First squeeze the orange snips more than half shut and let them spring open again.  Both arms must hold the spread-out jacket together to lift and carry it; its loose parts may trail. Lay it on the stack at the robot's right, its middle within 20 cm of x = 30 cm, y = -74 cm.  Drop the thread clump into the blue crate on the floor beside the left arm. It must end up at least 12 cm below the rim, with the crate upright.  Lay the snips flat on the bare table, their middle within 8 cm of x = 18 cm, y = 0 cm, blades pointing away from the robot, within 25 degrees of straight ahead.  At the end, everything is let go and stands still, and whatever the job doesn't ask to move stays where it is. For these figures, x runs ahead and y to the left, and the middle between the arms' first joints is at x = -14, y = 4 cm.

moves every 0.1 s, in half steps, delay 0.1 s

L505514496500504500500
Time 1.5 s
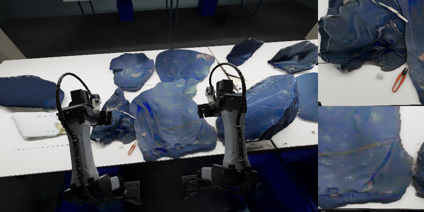C551 R560644357500590543600496508093 L427646344496589545600500508093

L511528490500508500500
L526562478502518499488
L539578467506528500488
L553598463511538500482
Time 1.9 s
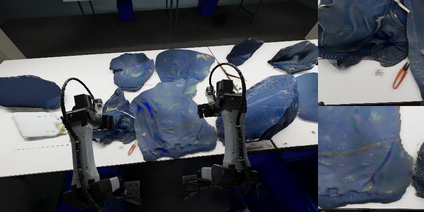C551 R560644357500590543600496508093 L428655341498591541600500505085

L559604469513546502488
L561608475515548501483
L560610479516550499489
L559604480516548499484
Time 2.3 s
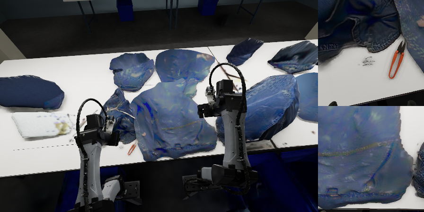C551 R560644357500590543600496508093 L436677331507592539599499486062

L559600482516548499489
L553582488516542499488
L546568492516536499494
L532540501516526497495
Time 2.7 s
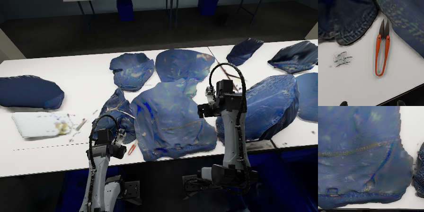C551 R560644357500590543600496508093 L444696324515591537594498465045

L525522506514520497500
L517504511512514498500
L514496510509512497500
L511494507507508495500
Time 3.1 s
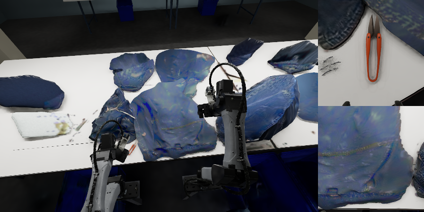C551 R560644357500590543600496508093 L447702323518590539591500458041

L510494505507506495500
L511494502505506496500
L511496500505506496500
L509496501503504497500
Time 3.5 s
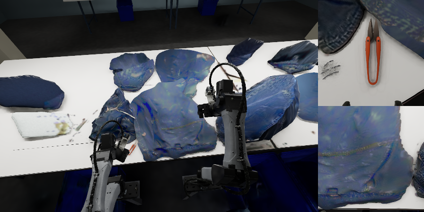C551 R560644357500590543600496508093 L447701324519589541590501457041

L506498500
hold
hold
L511520519
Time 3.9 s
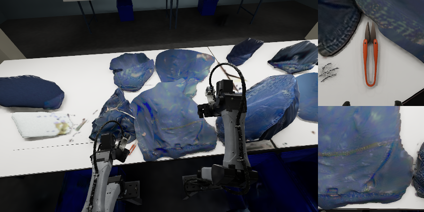C551 R560644357500590543600496508093 L448701324521589542590500455041

L521538541
L524552557
L508540554501492502500
L500530555508488504500
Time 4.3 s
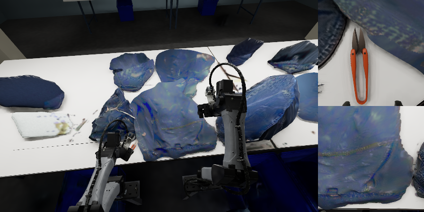C551 R560644357500590543600496508093 L453708327524590537587497450041

L498522554511488502500
L501528546508490504500
L499528539505490502500
L497520535506490504500
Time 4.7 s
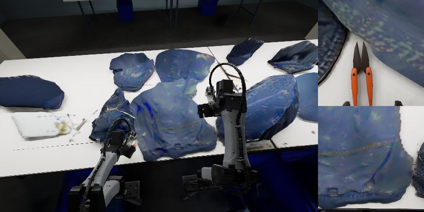C551 R560644357500590543600496508093 L454713333524589538587497451041

L493510528506490504500
L492510520504492505500
L489514512501492504500
L490520508499492504500
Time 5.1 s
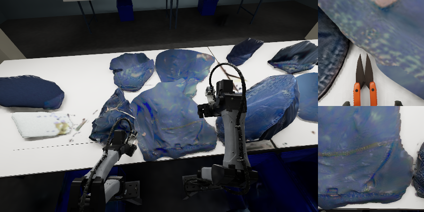C551 R560644357500590543600496508093 L455715336524588541588499452041

L491522505499492504500
L492522507501492504500
L490514508501494504500
L490508508501494504500
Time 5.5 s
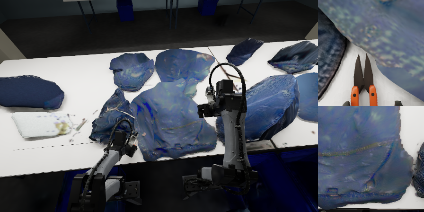C551 R560644357500590543600496508093 L455718336523588541588499452041

L490502508501494504500
L489502506499494503488
L489504504499494503488
L491504503499494503486
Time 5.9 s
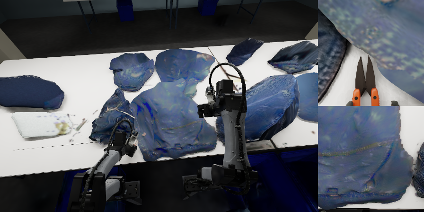C551 R560644357500590543600496508093 L455719337523588541588499452033

L492502503499494503491
L494500502499496503489
L494500502499496503493
L496500501499498503495
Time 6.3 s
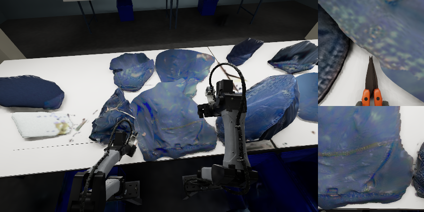C551 R560644357500590543600496508093 L455719337522588541589500454018

hold
hold
hold
L498496501500500500509
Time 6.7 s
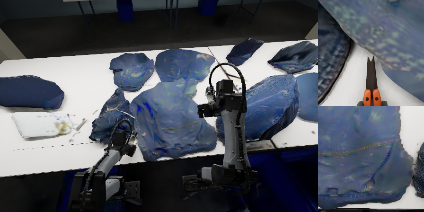C551 R560644357500590543600496508093 L455719337522588541589500454017

L499496498500500500509
L499492498500500500517
L502488499499500498512
R505510509 L502476499499500498507
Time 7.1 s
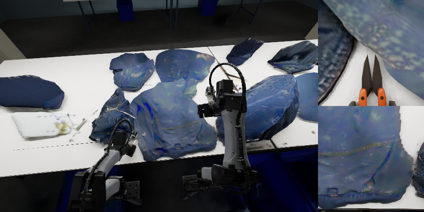C551 R560644357500590543600496508093 L454719337520589541589500455037

R510520518497500503500 L504464501
R523544543494498506490 L509432497
R533562565493498509490 L516406490
R542582585489496512486 L517418481494488494500
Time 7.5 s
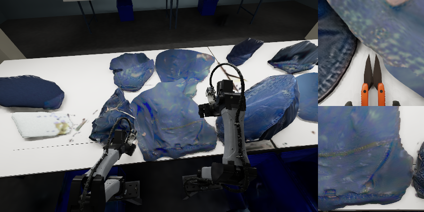C551 R563649360500592540600497506087 L454713337520589541590501456038

R542588596492492513491 L518448473482474489500
R544588601495492515487 L515484463468462486500
R541588600495492517491 L511494460464454483500
R541586600495492517486 L513490466466450482500
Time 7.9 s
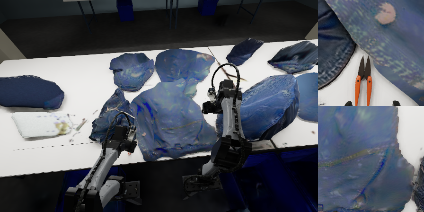C551 R571665373494595531600504505069 L457704335519590538594495466038

R544580601497492516491 L515486469468448481500
R545572605499492515487 L517486471468448481500
R546572602499492515491 L519488468468448481500
R542572597497492516487 L519490468469450483500
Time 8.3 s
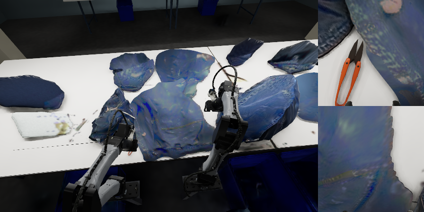C551 R579682389487596523599512506052 L460702332519594528598483491038

R540574590495492517491 L519490468471450483500
R531564572495494515491 L517490471474456486500
R523554553493494515495 L516490473476462487500
R511534530494496513500 L514492478483472489500
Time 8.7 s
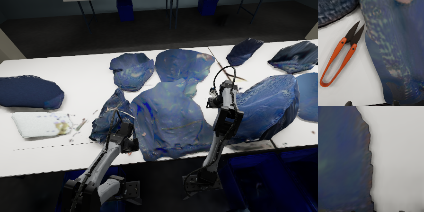C551 R588695405482596521598516507039 L462701329519596520596478516038

R503520516494496513500 L511492483487480492500
R496508499493496511500 L508494487492488494500
R492502494495496510500 L507492491496494495500
R490502491495498510500 L506492494
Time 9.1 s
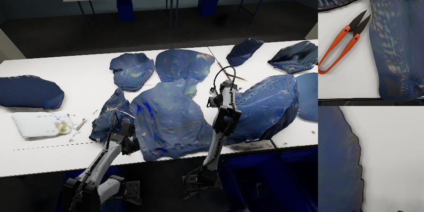C551 R590699409480596520598518508038 L463701327519597516593477528038

R490504491495498510500 L507492495
R493504492496498508500 L507492495
R494504494496498508500 L507492495
R495504493498498507500 L506492498
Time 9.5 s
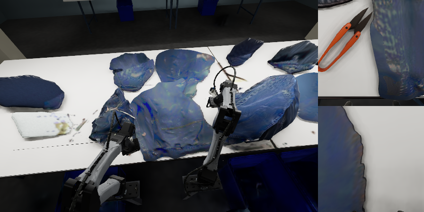C551 R590699409478596519598520508038 L463701327519597515593477529038

R497504497 L504494499
R497502497 L503496501
R497502499
hold
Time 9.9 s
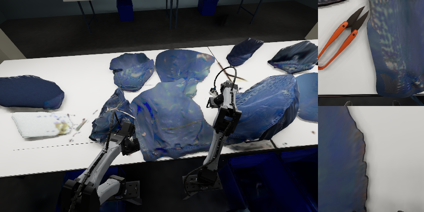C551 R589699408476595519597523508038 L463700327521597516593476529038

hold
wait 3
R486524513 L508526510
R471548525 L517550519
R469558526 L518562521
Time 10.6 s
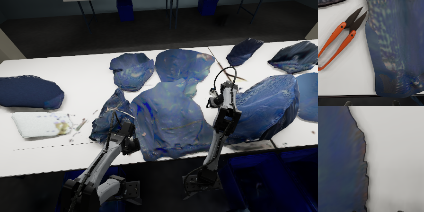C551 R589700408476595519597523509038 L464701327521596516593475528038

R467570526 L512576517
R472568524 L508570516
R484552520 L505558513
R492546513 L501552508
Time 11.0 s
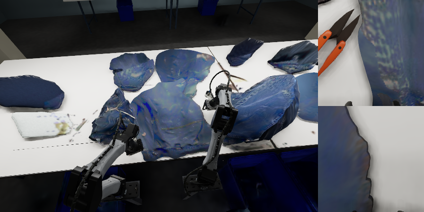C551 R585710411475595517597524509038 L467710330521597515593475528038

R495540510 L499546504
R496538506 L497546499
R496528506 L497540497
R495526504 L496532495
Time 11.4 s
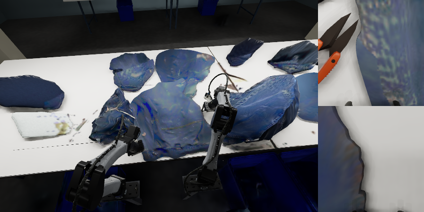C551 R584715411475595517597524509038 L468715331522596516593474527038

R496532501 L495528493
R497538497 L494530489
R496542495 L494532487
R497548492 L493532486494500502500
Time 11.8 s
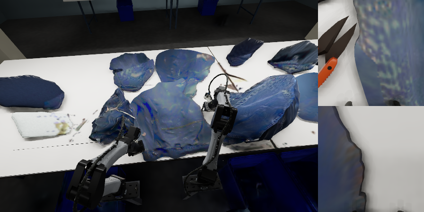C551 R584714411475595520597524509037 L468716331523596518592473527038

R497548492495502498500 L493528486494500502500
R497546491493502498500 L493528486494498502500
R497546491491502499500 L491528486493498505500
R499546490491502499489 L491526486493498505489
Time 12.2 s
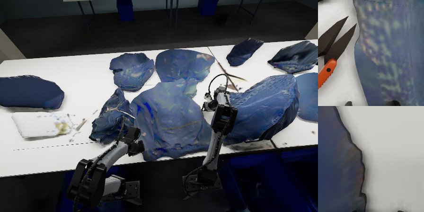C551 R584714412475595521597523510037 L468717331523596518592473527038

R499546490491502499489 L491526486493498505489
R500546489492502496485 L488526483493498505485
R502542489492504494491 L487524481493498505491
R502540489490502495487 L487520481493498505488
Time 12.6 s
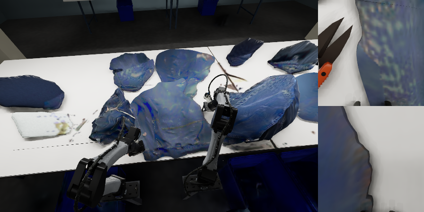C551 R583715412473594522596525510021 L469718332524595518592472527021

R506540487489502493491 L490516482493500505491
R508540487488502491485 L490516482493500505483
R512540487488502491488 L492516484493502505487
R512540487488504491490 L493516486493502505491
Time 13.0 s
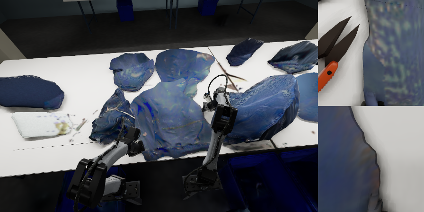C551 R582715412471593523596527511010 L468718332523595519592472529011

R512540487488504491491 L492516484493504505491
R512540487488504491491 L492516484493504505491
R512540487488504491491 L492516484493504505491
R512540487488504491491 L492516484493504505491
R512540487488504491491 L492516484493504505491
R512540487488504491491 L492516484493504505491
R512540487488504491491 L492516484493504505491
R504536494490506489491 L500512487494506506491
R498530501490506489491 L506506492494506506491
R496514499493506486491 L508492493495506510491
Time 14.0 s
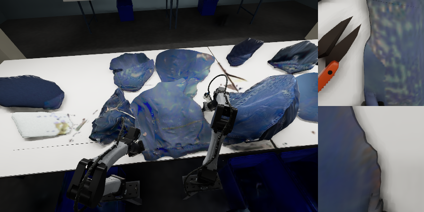C551 R582715412472593523596526512009 L468718332523596518591472530011

R493498498498506482491 L513478494496506512491
R489476498504506480491 L514458493498506511491
R484456497508506480491 L518442496500506511491
R480432498511506483491 L522426497501508510491
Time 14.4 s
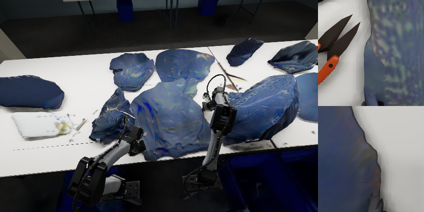C551 R582714412479595524597519512009 L468716331515597517593480531010

R477410500515506488491 L525414500505508509491
R473386501520506491492 L526404502509508507491
R469364502525504493492 L529400505512508504491
R465350504530502496491 L529394505513508502491
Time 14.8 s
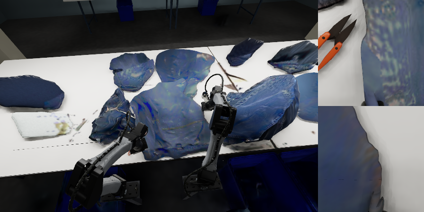C551 R581711411488596527599509513009 L470706331506598517594489531010

R463348504531502498492 L527392505513506502491
R464346506535500498492 L525388504513506502491
R465342508538498499492 L521388499514506504492
R470332511544496498492 L515388495515504505492
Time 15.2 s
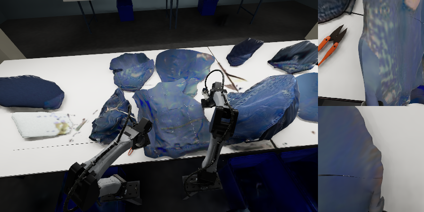C551 R578699410491594534599505513009 L474692333504597524595489528009

R474322516548494498492 L507388489514502510493
R478314516552494497492 L494382489518498515493
R488308519556496497492 L483378495521494518493
R493300522558496497492 L475372500529492522493
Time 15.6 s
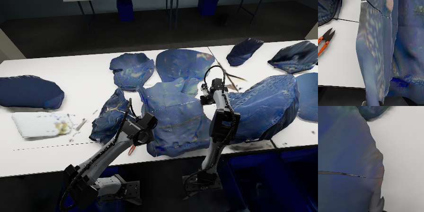C551 R573686409489590542598504518009 L480676332506595530596487524009

R502292523559498499492 L470366504533492522493
R522284522559500499492 L472360518539496520493
R542274517559504499492 L476358529545498518493
R569274504556510497492 L485362543548502515493
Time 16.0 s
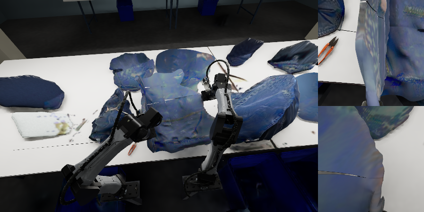C551 R573671410486584553598504520009 L483659332503592540597487522009

R583280490552514497492 L494364551549506513493
R590294479547516496492 L505368562550510510493
R595310473543516496492 L511370568554512509493
R601340467539518495492 L520374576557514506493
